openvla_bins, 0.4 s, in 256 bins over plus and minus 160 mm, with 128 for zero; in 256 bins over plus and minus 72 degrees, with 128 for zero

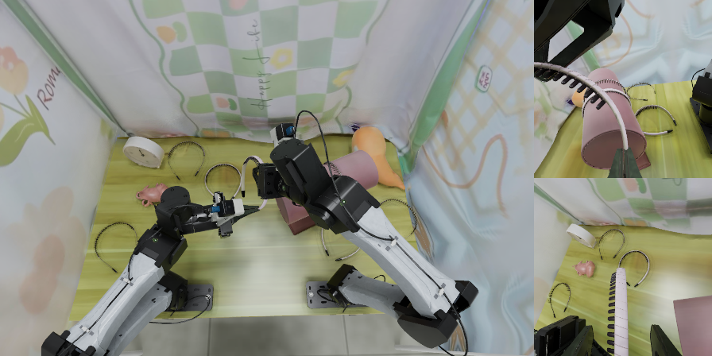R -3 -13 711, -47 -23 85, 88 -9 47, 47. L -29 74 750, 96 -15 22, 20 96 -22, 3. Camera 954, -2 -45 -89

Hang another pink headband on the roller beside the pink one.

128 128 128 128 128 128 131 128 128 128 128 128 128 0
